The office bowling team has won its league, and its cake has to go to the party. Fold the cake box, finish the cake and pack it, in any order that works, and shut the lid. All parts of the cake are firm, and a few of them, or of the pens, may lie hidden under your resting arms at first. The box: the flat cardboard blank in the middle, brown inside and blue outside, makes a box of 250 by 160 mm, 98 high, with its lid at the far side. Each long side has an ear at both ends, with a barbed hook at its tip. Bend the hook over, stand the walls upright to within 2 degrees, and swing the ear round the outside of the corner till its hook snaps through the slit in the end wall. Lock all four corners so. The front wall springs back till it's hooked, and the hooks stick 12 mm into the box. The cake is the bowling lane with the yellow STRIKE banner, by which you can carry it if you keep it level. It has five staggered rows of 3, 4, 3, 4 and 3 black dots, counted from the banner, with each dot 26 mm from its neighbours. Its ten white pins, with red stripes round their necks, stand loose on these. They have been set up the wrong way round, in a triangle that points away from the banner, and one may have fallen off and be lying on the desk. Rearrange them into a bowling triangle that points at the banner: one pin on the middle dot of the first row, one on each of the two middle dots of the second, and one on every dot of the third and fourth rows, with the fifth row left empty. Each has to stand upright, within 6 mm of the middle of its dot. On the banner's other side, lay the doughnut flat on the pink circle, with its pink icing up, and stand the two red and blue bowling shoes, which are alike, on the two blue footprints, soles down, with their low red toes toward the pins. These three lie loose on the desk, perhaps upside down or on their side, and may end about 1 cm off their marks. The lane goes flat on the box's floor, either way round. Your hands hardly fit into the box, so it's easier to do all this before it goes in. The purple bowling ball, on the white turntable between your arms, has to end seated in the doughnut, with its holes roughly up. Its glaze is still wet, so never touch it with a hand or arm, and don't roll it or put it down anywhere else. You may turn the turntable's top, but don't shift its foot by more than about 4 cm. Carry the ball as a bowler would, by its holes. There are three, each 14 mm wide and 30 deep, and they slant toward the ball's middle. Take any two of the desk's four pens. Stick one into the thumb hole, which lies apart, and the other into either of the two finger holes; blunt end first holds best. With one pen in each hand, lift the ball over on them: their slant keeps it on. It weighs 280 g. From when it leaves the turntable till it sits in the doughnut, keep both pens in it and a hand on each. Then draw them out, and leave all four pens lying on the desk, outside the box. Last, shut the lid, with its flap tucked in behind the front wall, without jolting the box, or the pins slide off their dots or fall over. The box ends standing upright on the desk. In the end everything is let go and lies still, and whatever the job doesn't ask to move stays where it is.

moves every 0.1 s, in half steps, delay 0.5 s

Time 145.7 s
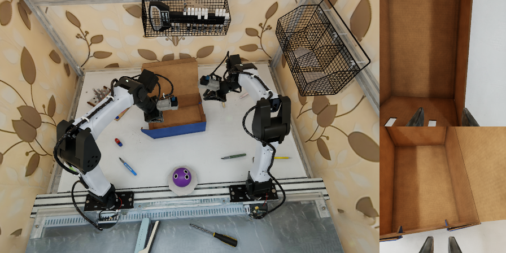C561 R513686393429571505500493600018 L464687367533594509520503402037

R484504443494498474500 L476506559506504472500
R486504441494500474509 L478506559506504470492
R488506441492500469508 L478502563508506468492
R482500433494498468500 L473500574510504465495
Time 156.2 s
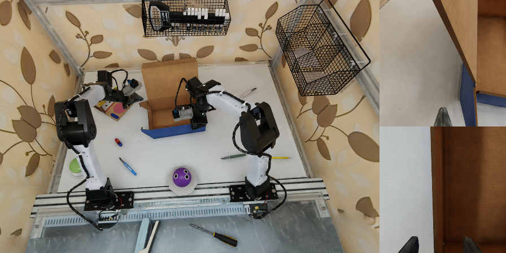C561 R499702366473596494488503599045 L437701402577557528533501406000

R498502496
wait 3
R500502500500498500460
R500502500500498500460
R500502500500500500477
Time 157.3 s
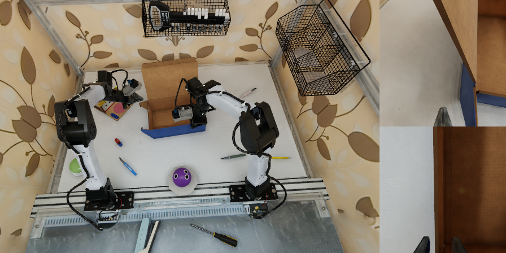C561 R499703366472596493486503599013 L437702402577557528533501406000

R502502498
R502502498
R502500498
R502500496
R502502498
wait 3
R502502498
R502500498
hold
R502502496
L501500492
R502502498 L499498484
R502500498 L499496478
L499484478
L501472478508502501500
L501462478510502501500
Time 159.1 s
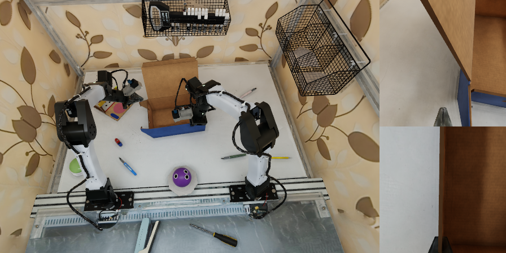C561 R498703366472596493486503599003 L437702402577557527533500406000

L503460480512502501500
L505462478512502501500
L509464479512502501500
R502502498 L511464479510502501500
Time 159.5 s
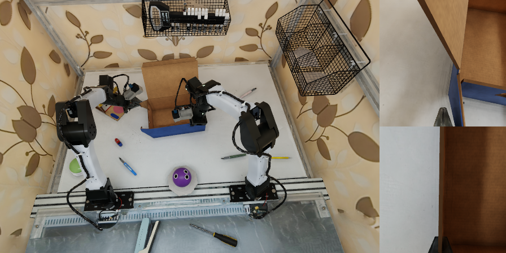C561 R498703366472596493486503599003 L438706398577558524533495406000

R502500498 L513466481508502501500
L517468481506502500500
L519470481
L523470481
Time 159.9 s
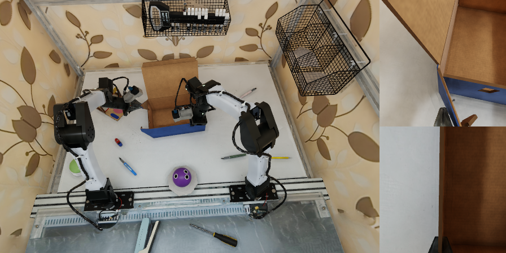C561 R498703366472596493486503599003 L438706394577558525533496406000

L527470482
L527472482
L523472485
L519472487
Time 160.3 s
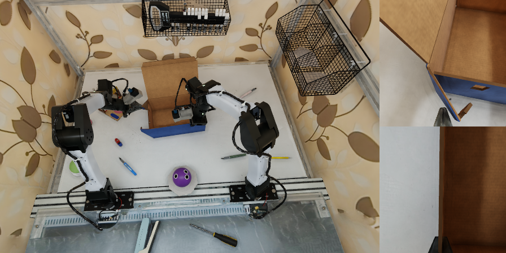C561 R498703366472596493486503599003 L438705392577558526533499406000

L515472491
L513472491
L513472491
L515472491
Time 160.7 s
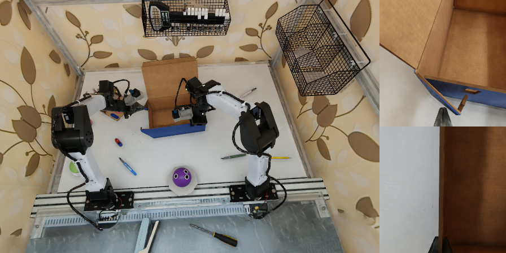C561 R498703366472596493486503599003 L440705391577558527533499406000

L515474491
L515474491
L513472491
L513472491
L515472491
L513472491
L513472491
R500500498 L519470491
R496502498 L527466492
R494502498 L531464492
R492502497 L533462492
R492502497 L529462492
R488502497500494500498 L528464494
R482504497500488500498 L532464494
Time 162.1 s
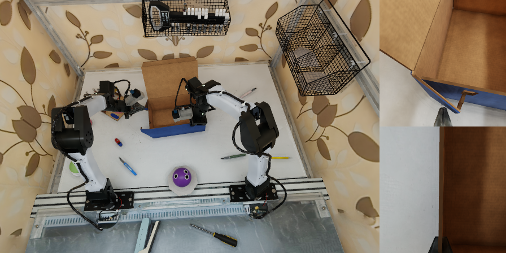C561 R498703366472596493486503599003 L441705390577558527534498406000

R478504497502486500498 L536464494506504498500
R478506497502484500498 L535466492506504498500
R480508499504484500498 L533466492506506498500
R480510499506484500498 L533466492506508498500
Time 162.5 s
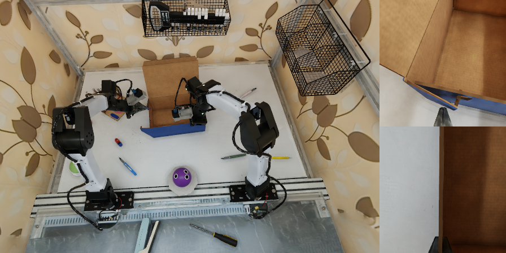C561 R498702366472596493488504599003 L443704390576559527534498406000

R482512499506482500498 L533466492506508496500
R482512499506482500498 L533466492506508496500
R482512499506482500498 L533466492506508496500
R482512499506482500498 L533466492506508496500
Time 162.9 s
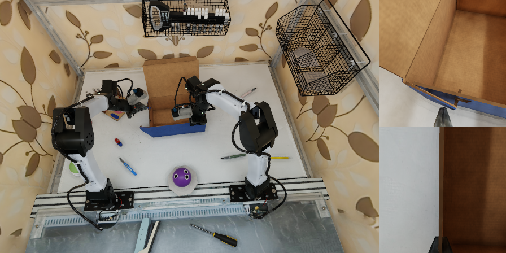C561 R498701366472596491489506599003 L443704391575560528536498407000

R482512499506482500498 L533466492508508497500
R482512499506482500498 L529466492506508496500
R482512499506484500498 L529468492506508494500
R482512499506484500498 L529468492506508494500
R482512499506484500498 L529468492506508494500
R482512499506484500498 L529468492506508494500
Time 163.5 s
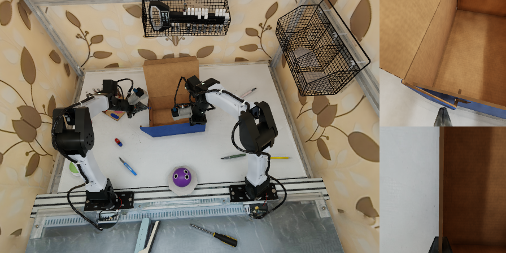C561 R498701366472596491489506599003 L443704391575560528536498407000

R482512499506484500498 L529468492506508494500
R482512499506484500498 L529466492506510494500
R482512499506484500498 L527468492506510494500
R480510499506484502498 L512474495505506492500
R480510499508482503498 L512476497505506492500
R480510499508482503498 L512476497505504492500
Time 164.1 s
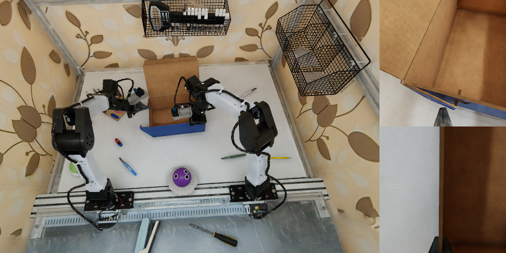C561 R498701366473596491489506599003 L444704391574561528537498407000

R480510499506482502498 L512476497505506492500
R480510499506484502498 L512476497505506492500
R480510499506484502498 L512476497505506492500
R480510499508484503498 L512476497505506492500
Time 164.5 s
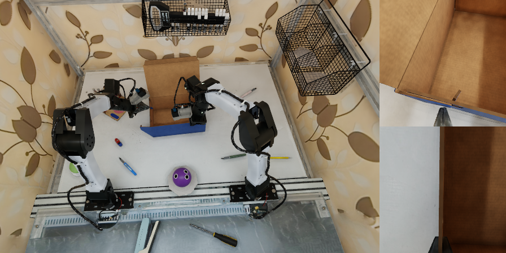C561 R498701366474596491489506599003 L446703390574561527535499406000

R480510499508482503498 L512476497505506492500
R480510499508482503498 L512476497505504492500
R480510499506482502498 L512476497505504492500
R480510499506484502498 L512476497505504492500
R480510499506484504498 L512478497505506492500
R480510499506484504498 L510480499505504492500
R480510499508482505498 L510480499504504494500
R480510499506482504498 L510480499505504492500
R480510499506484504498 L510480499505504492500
R480510499506484504498 L510480499505504492500
R480510499506482504498 L510480499505504492500
R480510499506482504498 L510480499504504494500
R480510499506482504498 L510480499504504494500
R480510499506484504498 L510482499504504494500
R478510499506482504498 L510482499504504494500
R478510499506482504498 L510482499504504494500
R478510499506482504498 L510484499504504494500
R488510497506486502498 L490484497504504494500
R498512494504488502498 L470486496504504494500
R507512492502492502498 L453482489502500496500
R517512489500494500498 L435482486500492500500
R510510495502494502498 L438468474495476510500
R506508502504494504498 L444464462491460517500
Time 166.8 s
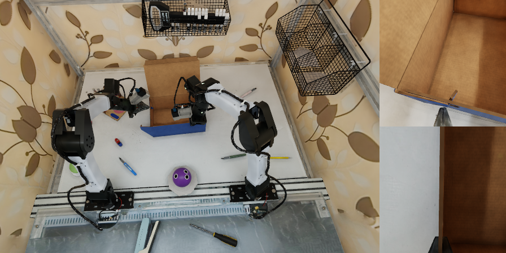C561 R499701366474596491490507599003 L446702390575560527535500406000

R504506504504496504498 L454478465487460519500
R504506504504496504498 L458490465482450525500
R504506504504496504498 L456506465478442527500
R504506504504494504498 L454526475478446527500
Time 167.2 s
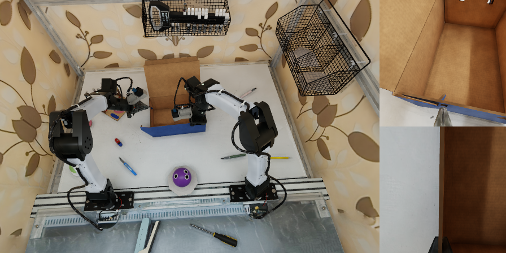C561 R499702366474596492489505599003 L446696387580555526531500405000

R504506504504494504498 L452528475482442527500
R504506504504494504498 L450536473482436529500
R504506504504496504498 L448546472482440529500
R504506504504496504498 L448538472486438529500
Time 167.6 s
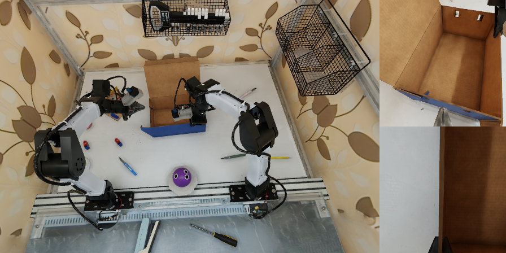C561 R499702366474596492489505599003 L446685377576556533541499409000

R504506504504496504498 L446538472486432531500
R504506504504494504498 L445544478486436529500
R504504504504494504498 L445552484488436529500
R504504504504496504498 L438562496488436527500
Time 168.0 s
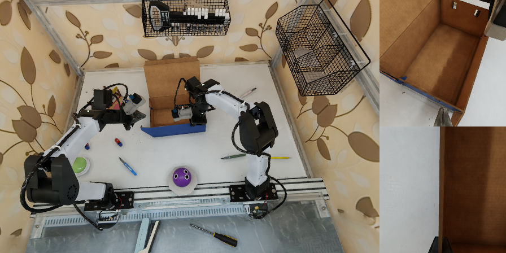C561 R499702366474596492489505599003 L448684364568562539554494416000

R504504504504496504498 L436570498488438527500
R504504504504496504498 L439554508494444526500
R504506504504494504498 L438544526500452524500
R504504504504494504498 L439542536503460522500
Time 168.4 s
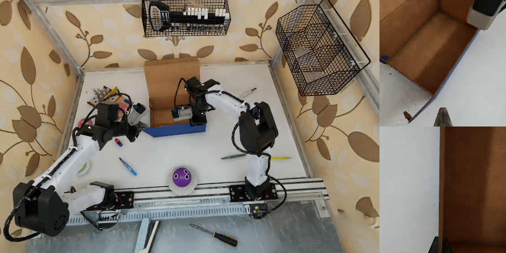C561 R499702366474596492489505599003 L451685354558568545566493425000

R504504504504496504498 L441542542505464520500
R504504504504496504498 L447536543507470518500
R504504504504496504498 L451532545509472519500
R504504504504494504498 L451532543509474517500
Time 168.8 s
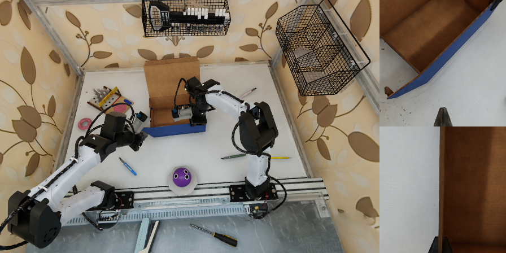C561 R499702366474596492489505599003 L451692347549574547576491435000

R504504504504494504498 L453532543509474517500
R504504504504496504498 L451530541509474519500
R504504504504496504498 L453522543509474519500
R504504504504496504498 L453518543509474519500
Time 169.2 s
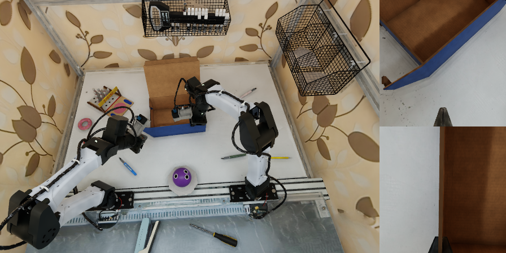C561 R499702366474596492489505599003 L449697346545576547579491439000

R504504504504494504498 L453516541507474516500
R504504504504494504498 L451516539507474518500
R504504504504496504498 L451518539507474518500
R504504504504496504498 L451518539507476518500
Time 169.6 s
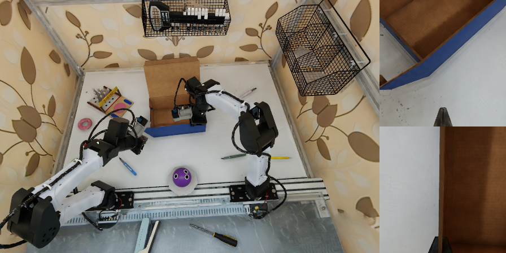C561 R499702366474596492489505599003 L449699346545576548579492440000

R504504504504496504498 L451518539505476518500
R504504504504494504498 L449518537505476518500
R504504504504494504498 L449516537505476518500
R504504504504496504498 L451514537507476518500
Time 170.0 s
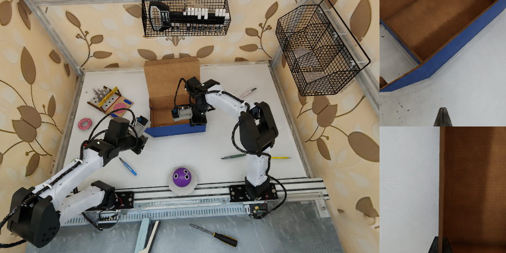C561 R499702366474596492489505599003 L449699347545575549579492440000

R504504504504496504498 L451514537507476518500
R504504504504496504498 L451514537507476518500
R504504504504494504498 L449514537507476518500
R500500500500500500498 L500500500500500500500
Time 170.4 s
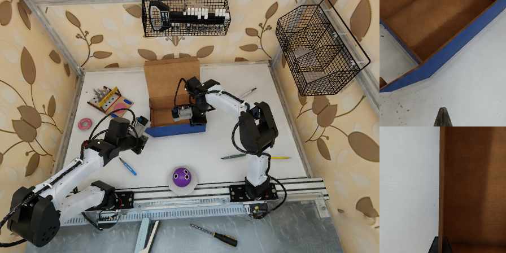C561 R499702366474596492489505599003 L449700347544575549579492440000

hold
L494502504
L473512518501486510500
L462518526501482514500
L464518524501482514500
L464518524501482514500
L475514518501486510500
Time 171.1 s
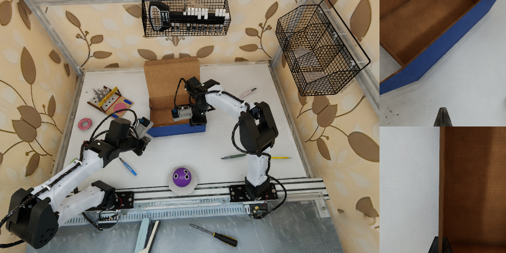C561 R499702366474596493489505599003 L453698344551573545575488435000

L492506505500496504500
L500500500500500500500
L496502504
L487504511502492506500
L479510519501488508500
L475512520503486510500
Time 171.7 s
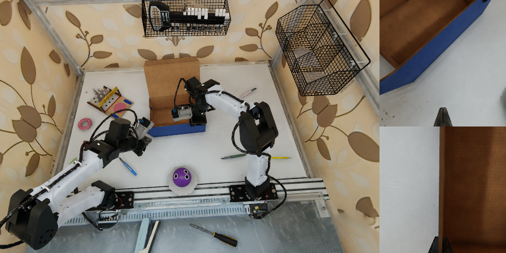C561 R499702366474596493489505599003 L454697343553572544573487433000

L474512522503486510500
L472512524503486510500
L472512524503486512500
L472514524503484512500
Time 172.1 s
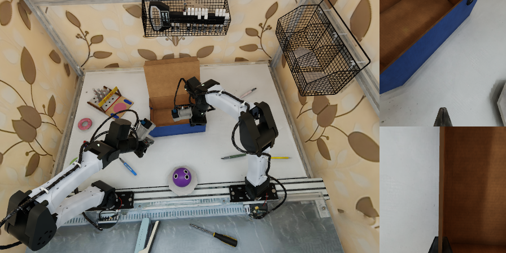C561 R499702366474596493489505599003 L457696341558570541569483430000

L472514524503484512500
L472514524503484512500
L472514524503484512500
L472514524503484512500
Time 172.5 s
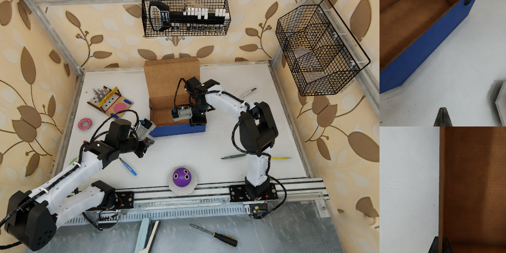C561 R499702366474596493489505599003 L457696340559570540569483429000

L472514526503484512500
L472514526503484512500
L460516533505480516500
L449520543505476520500
L441524550507472522500
L432526558506468526500
L432526558508468529500
L434522556510470529500
L438516554510474527500
L445512548511476523500
L449510549511478521500
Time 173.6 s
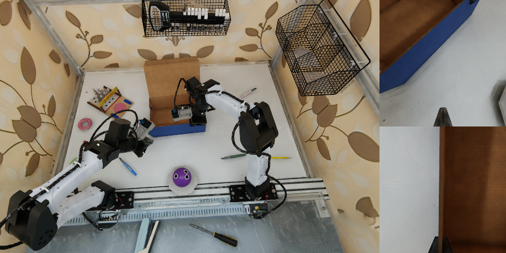C561 R499702366474596493489505599003 L456696342557571541571483431000

L451508547513478521500
L449508549513476523500
L447508551513476523500
L447508551511476521500
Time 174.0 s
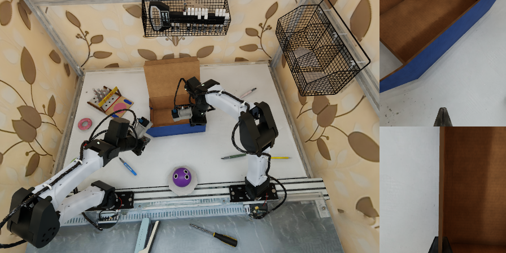C561 R499702366474596493489505599003 L452699344550574544576487436000

L451506549511478519500
L457502545513480517500
L461498542513482517500
L463498540513484517500
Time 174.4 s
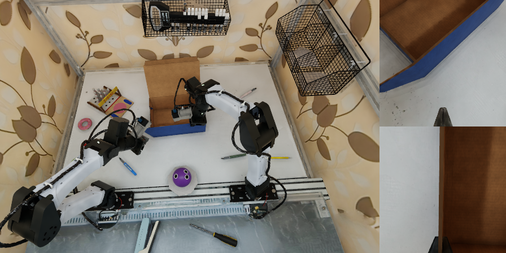C561 R499702366474596493489505599003 L450700346547575546578490438000

L461500540511484517500
L463500538511484517500
L463500538511484517500
L463500538511482515500
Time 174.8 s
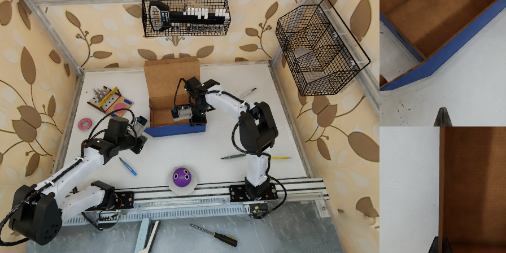C561 R499702366474596493489505599003 L448701347544576547579491440000

L463500538511482515500
L463500538511482515500
L463500538511482515500
L463500538511482515500
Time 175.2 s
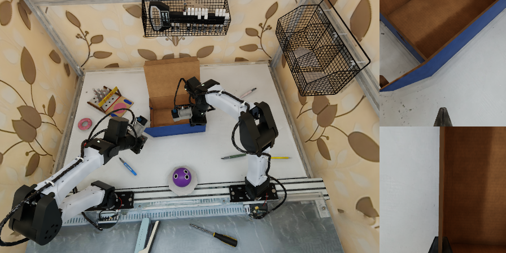C561 R499702366474596493489505599003 L448701347544576547579492439000

L466500534509484515500
L472500526507488513500
L481496519505492510500
L485494515505494508500
L487494513506494506500
L489494513504494506500
L489494513504494506500
